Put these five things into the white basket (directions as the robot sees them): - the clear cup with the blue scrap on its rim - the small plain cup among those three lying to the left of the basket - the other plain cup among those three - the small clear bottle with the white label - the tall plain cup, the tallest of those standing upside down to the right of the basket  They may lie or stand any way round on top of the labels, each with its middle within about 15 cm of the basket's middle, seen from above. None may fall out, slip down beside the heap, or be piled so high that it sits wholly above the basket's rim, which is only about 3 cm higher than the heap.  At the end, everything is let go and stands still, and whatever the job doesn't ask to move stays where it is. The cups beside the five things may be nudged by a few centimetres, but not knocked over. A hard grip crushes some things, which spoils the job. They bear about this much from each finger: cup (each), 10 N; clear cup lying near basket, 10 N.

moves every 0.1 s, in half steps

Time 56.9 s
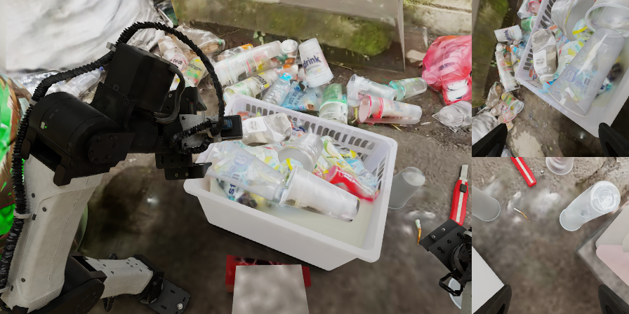C560 R605650278548587512545487412088 L484612326544576548513548413094

R603542494515598451500 L436510544477432479500
R599540496518594446500 L442546566471430486500
R595538497521590443500 L444564582468428489500
R585528497521578443500 L450564588471432492500
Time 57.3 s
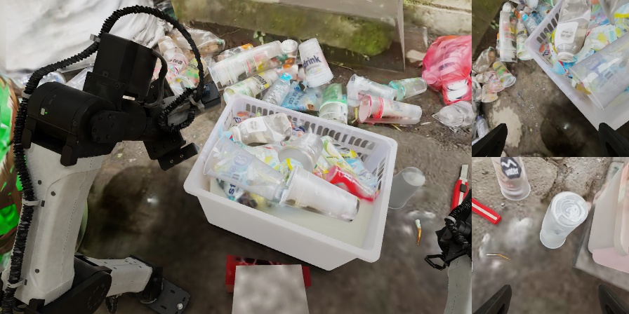C560 R617659278565576491502487401088 L474618335531581550544534417094

R573522495519568445500 L457556588480438493500
R555512493514552454500 L468536566489452494500
R541506495511540461500 L474522549496462495500
R525502492506526472500 L483510533500474496500
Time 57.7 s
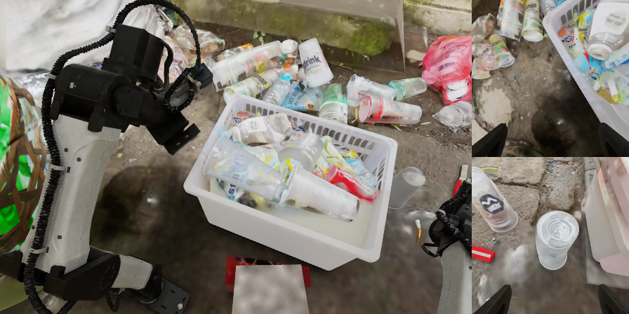C560 R625662278574565480477497403088 L469624344522585548561527426094

R514500492501516480500 L489506521501482497500
R508500493498510488500 L491506514501488497500
R506502493496508491500 L492506514499490498500
R504502494495506491500 L494506511499490498500
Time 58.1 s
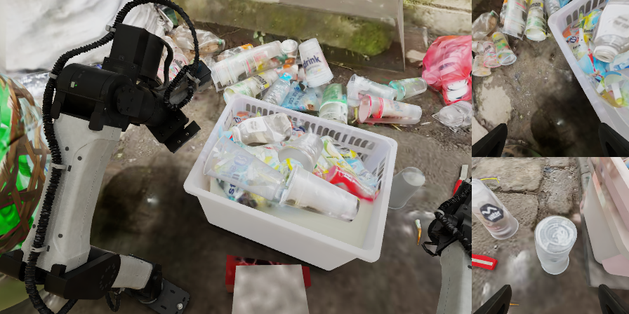C560 R626662278576562479473500404088 L469625345521585549564526428094

R504502494495506491500 L494506511500492500500
R502506495493504494500 L495504510502494499500
R500506496495502498500 L497502508
R501504497 L497500503
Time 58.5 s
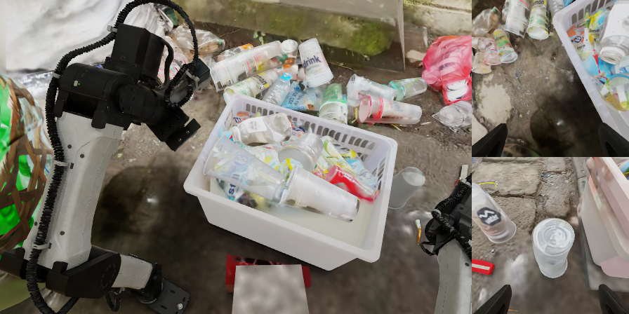C560 R626662278577559476471499404088 L468625347520584550566526430094

hold
hold
hold
hold
R514514497
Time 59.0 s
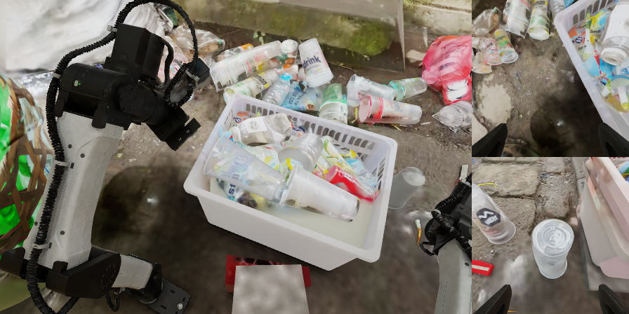C560 R627662278577559476471499404088 L468625347519584550566526430094

R529524491
R554546483
R576558479
R581558481
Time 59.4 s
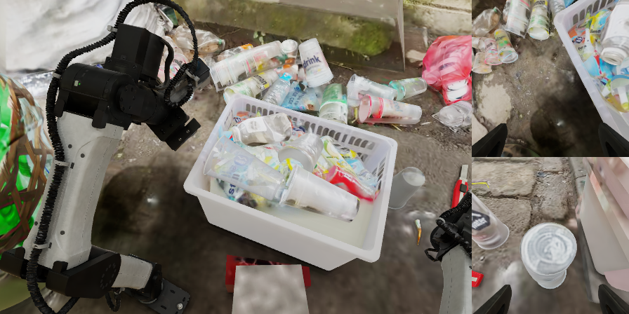C560 R633669274577558473469497405088 L468625347519584550566526430094

R572550491503494501500
R555532502506492500495
R543522507506490500495
R529510508506492500495
